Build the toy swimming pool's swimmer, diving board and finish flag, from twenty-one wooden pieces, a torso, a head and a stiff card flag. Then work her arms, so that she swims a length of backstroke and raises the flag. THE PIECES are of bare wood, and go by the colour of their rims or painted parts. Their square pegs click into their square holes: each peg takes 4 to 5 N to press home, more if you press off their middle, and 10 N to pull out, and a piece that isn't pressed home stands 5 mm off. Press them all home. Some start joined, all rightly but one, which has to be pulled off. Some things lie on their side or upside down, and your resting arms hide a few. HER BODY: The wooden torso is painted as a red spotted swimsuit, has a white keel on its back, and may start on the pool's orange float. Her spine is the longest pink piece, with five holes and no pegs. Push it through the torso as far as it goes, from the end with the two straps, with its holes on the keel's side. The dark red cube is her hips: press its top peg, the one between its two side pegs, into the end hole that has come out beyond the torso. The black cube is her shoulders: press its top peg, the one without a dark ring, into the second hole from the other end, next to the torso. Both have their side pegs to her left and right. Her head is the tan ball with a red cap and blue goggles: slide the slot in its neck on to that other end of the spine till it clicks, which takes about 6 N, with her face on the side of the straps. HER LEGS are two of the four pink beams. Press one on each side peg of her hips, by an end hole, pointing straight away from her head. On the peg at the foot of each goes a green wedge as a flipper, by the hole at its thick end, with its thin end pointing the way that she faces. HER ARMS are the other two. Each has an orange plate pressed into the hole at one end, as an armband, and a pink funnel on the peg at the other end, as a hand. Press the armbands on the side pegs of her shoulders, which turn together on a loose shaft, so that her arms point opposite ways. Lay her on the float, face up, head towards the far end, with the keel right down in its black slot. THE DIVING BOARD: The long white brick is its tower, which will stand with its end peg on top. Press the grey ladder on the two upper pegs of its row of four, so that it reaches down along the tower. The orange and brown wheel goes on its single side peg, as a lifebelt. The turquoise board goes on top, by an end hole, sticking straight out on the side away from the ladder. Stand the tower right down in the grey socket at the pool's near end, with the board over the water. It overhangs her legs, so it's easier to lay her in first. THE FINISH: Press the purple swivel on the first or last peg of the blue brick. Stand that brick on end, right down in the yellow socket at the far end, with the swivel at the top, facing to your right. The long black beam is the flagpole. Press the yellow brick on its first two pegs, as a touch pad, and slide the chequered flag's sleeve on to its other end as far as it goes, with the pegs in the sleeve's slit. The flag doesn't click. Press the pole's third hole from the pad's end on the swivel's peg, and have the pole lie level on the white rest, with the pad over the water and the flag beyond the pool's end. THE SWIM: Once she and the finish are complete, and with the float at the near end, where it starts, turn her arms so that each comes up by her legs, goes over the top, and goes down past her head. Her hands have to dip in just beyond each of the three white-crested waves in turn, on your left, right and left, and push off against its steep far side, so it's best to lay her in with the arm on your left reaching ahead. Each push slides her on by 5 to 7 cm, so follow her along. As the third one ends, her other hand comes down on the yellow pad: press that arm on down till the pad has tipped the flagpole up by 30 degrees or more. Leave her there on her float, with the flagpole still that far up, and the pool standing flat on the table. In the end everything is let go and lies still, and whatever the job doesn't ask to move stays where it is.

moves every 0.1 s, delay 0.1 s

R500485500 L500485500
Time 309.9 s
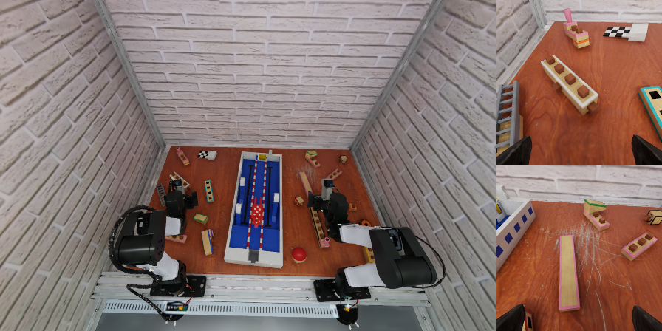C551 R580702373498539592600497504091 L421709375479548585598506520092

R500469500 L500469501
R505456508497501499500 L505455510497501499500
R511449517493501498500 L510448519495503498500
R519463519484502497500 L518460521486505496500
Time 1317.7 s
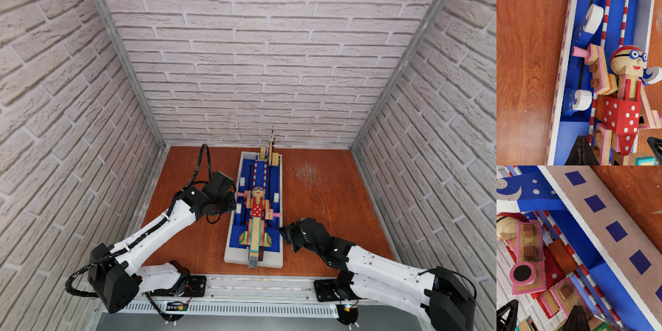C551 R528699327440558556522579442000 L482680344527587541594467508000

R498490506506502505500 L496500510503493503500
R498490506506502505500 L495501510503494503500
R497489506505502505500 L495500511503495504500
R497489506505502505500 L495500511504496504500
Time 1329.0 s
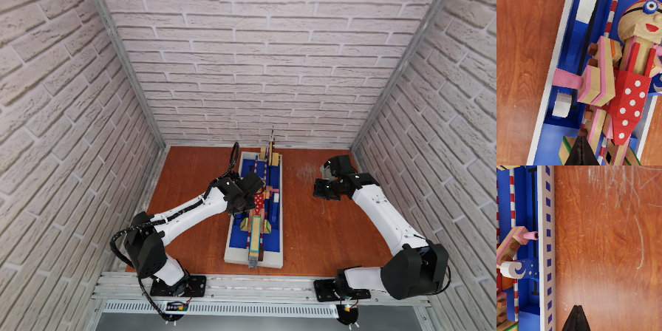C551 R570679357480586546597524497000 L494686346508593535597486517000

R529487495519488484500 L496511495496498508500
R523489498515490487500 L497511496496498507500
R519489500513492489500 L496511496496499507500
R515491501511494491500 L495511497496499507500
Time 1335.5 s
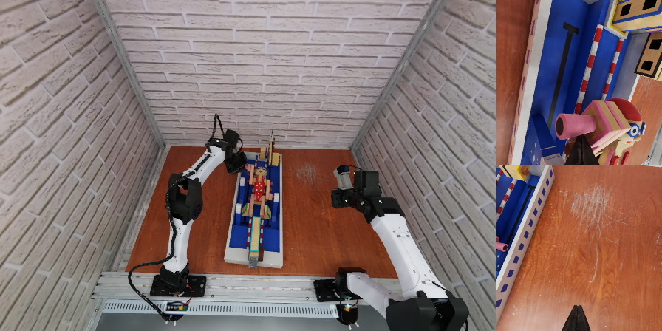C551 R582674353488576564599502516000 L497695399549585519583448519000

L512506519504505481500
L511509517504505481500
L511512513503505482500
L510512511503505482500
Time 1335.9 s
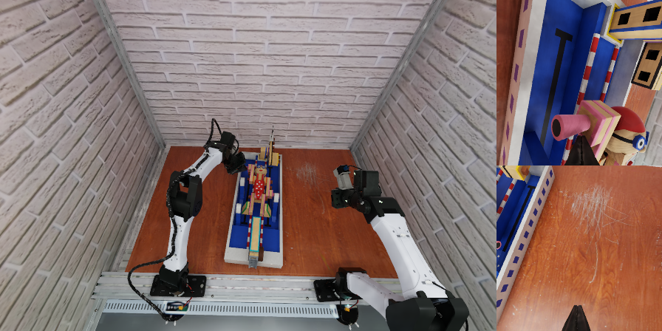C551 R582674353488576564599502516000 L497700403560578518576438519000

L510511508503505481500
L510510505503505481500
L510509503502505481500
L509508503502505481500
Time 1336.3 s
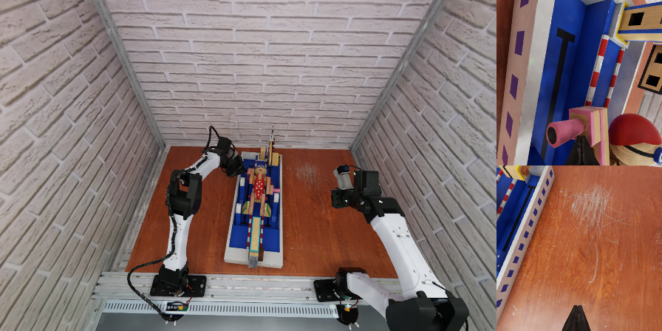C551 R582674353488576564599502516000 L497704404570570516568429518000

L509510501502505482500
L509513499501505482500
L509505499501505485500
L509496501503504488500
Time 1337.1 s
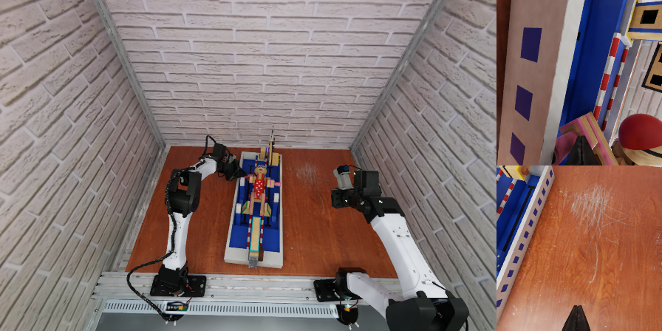C551 R582674353488576564599502516000 L495710403578561514558421519000

L482462500504503493500
L494461500506504494500
L504465499507505494500
L507468499507505494500
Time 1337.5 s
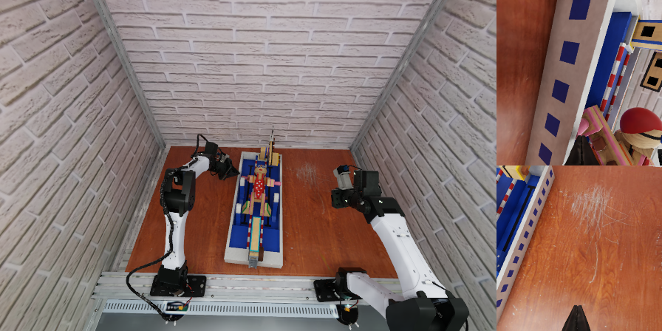C551 R582674353488576564599502516000 L488709404578561514558421522000

L508468500507505493500
L508468501507504493500
L508467501507504493500
L508468501507504493500
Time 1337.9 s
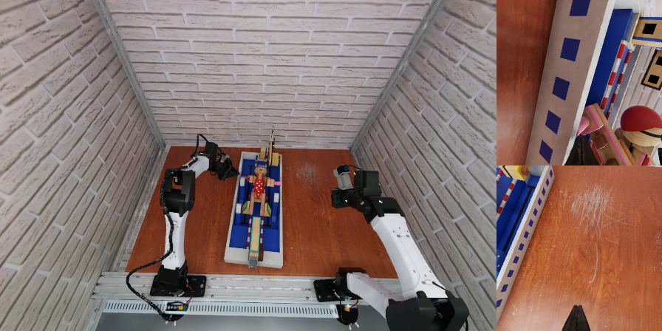C551 R582674353488576564599502516000 L488708404578561513558421522000

L508468501507504493500
L508468502507504493500
L508468502507504493500
L508468502508504493500
L507469502508504494500
L507469501507504494500
L507469501507504494500
L507469502507504494500
L507469502508504493500
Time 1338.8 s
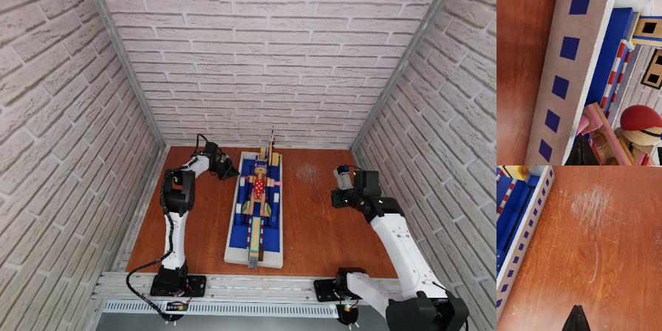C551 R582674353488576564599502516000 L488708403578561513558422523000

L508469503508504493500
L508469502508504493500
L508469502508504493500
L507469502508504493500
L507470502508504493500
L508470502508504494500
L508470502508504494500
L507470502508504494500
R486503502499493495500 L496464491512504500500
R472505504498486490500 L485458480516504507500
R455508507497477483500 L471451465520504515500
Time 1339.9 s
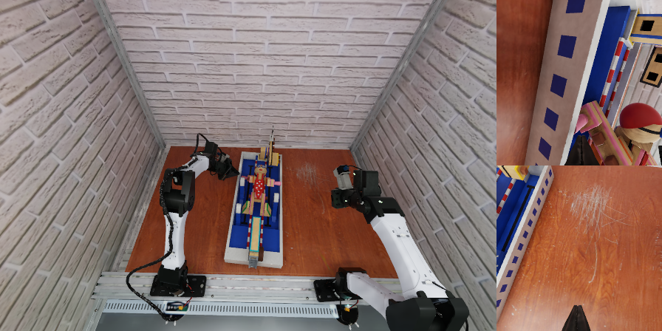C551 R579675353488577563598499520000 L487706400577563513560423519000

R447510510497472478500 L461448459524504522500
R446506513499470476500 L452452457526504526500
R447504513500470475500 L448460456526504529500
R448504513500469474500 L448466455524504530500
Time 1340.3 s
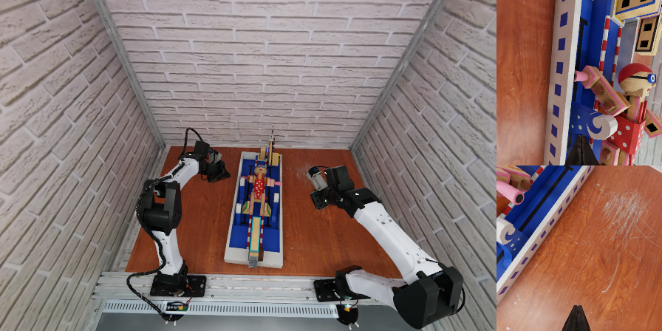C551 R560679355484583554585483550000 L473692386560575527578437502000

R447506512500468473500 L448469454523504531500
R448507510499468473500 L450470456522504531500
R448508509499468473500 L451470458522504530500
R454507508499471475500 L458474464519503526500
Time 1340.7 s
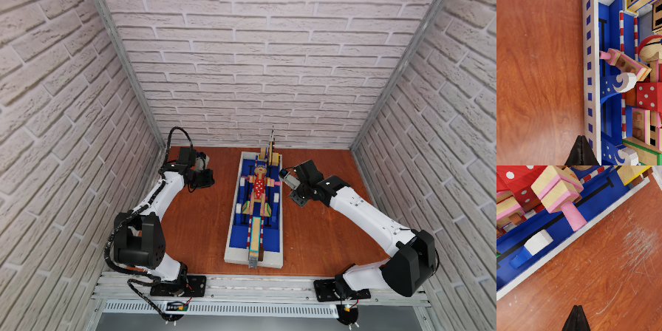C551 R542682359488587548558467574000 L458683371537583543593464489000

R459508506498473477500 L463479469516503523500
R469507503498478480500 L471484477513503519500
R475506502498481483500 L476487481511503516500
R482506500498485485500 L482488485509503512500
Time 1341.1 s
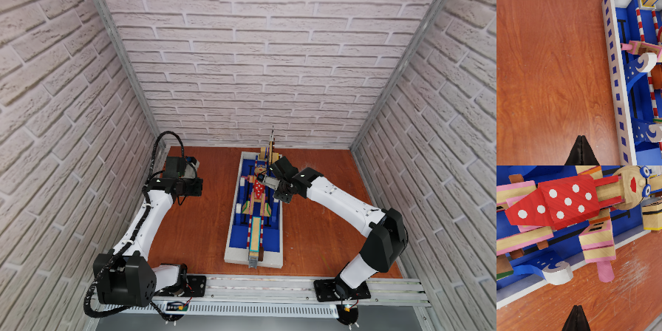C551 R529683362492589545533459585000 L447677362520582553598486485000

R484506500498487487500 L486489488508502509500
R487506499498489489500 L490489491507502507500
R489506498498490491500 L492491493507502505500
R491505498498492492500 L494492494506502504500
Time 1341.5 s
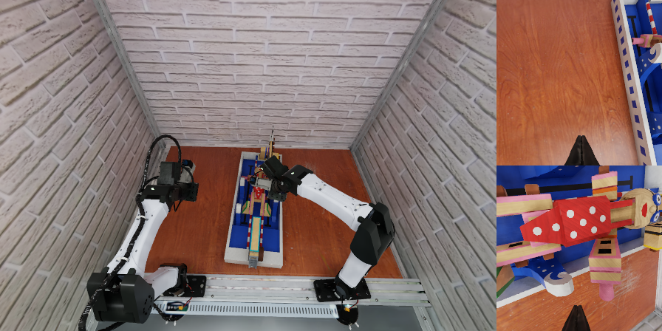C551 R526684363495590544521458588000 L443675358513581557599496484000

R492504498498493493500 L496492496506502503500
R492505498498494494500 L498492497505502502500
R493505497498494494500 L498492498505502501500
R494505497498495495500 L499493498505502500500
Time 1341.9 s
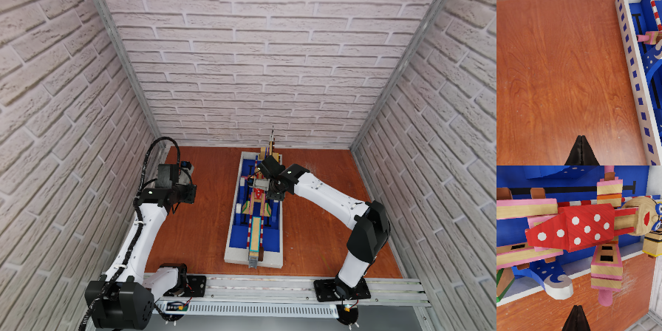C551 R524684363496590544517457589000 L441675357510581558599499483000

R494505498498496495500 L500494499505502500500
R495505498498497496500 L502494500504502499500
R496505498498497496500 L503494501504502499500
R496505497498497496500 L503493502504502499500
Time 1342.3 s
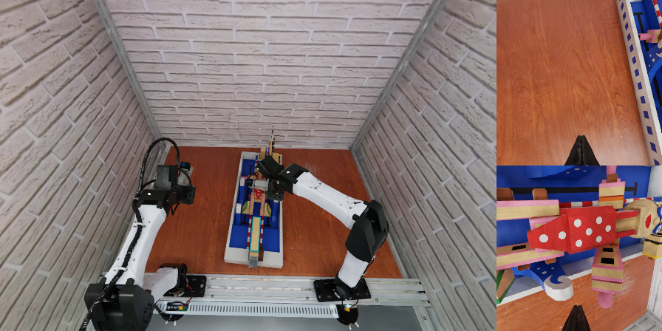C551 R524684363496590543515458589000 L441675356510580559599500483000

R496504497499497496500 L503493502504502499500
R496504497499497497500 L503493502504502499500
R496504497499497497500 L503493502504502499500
R496505498498497497500 L503493502505502498500
R496505498498497497500 L503492503505502498500
R496504498498497497500 L504493502505502498500
R496504498498497497500 L503493503505502499500
R496504498498497497500 L503493503505502499500
R496504498498497497500 L503492503505502498500
R496504498498497497500 L504492503505502498500
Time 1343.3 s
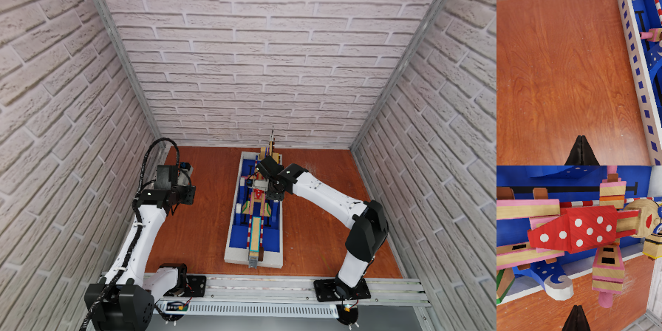C551 R524684363497590543515457589000 L441675356509581558599501483000

R496505497499498497500 L504492503505502498500
R498504497 L503492503505502498500
R499502498 L503492503505502498500
L504492503505502498500
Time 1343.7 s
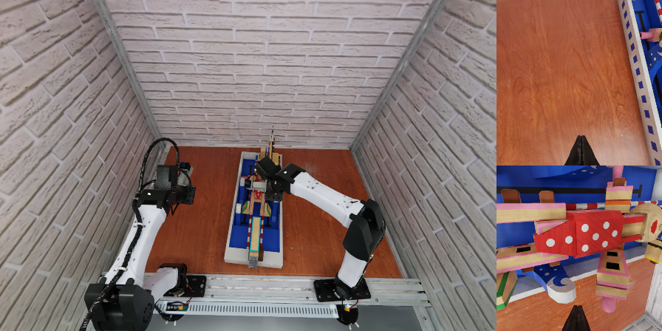C551 R523685362498591542512458590000 L440675356509581558599501483000

L503493503505502499500
L503492503505502499500
L504492503505502498500
L504492503505502498500
L504492503505502498500
L504492503505502498500
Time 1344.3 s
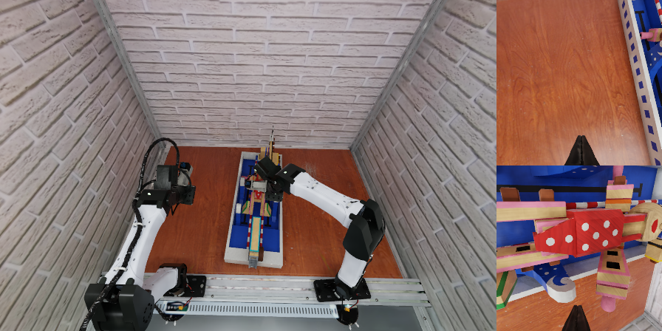C551 R523685363498591542512458590000 L440675356509581558599501483000

L504492503505502498500
L504492503505502498500
L503493503505502499500
L503494503504502499500
L503496503503502499500
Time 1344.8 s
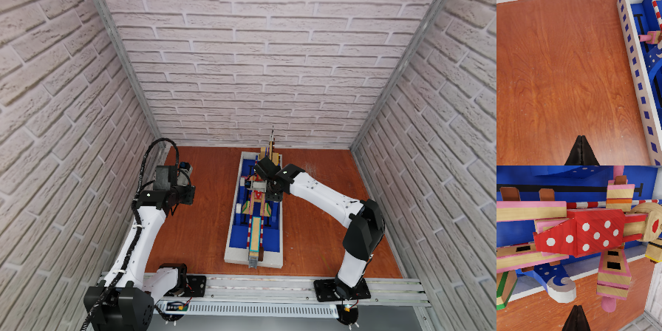C551 R523685362499591542512458590000 L440674356509579560599501483000

L503498502
L503498502
R500510505 L502498502
R499521510 L502498502
R499532516 L502498502
R500540519 L502498502
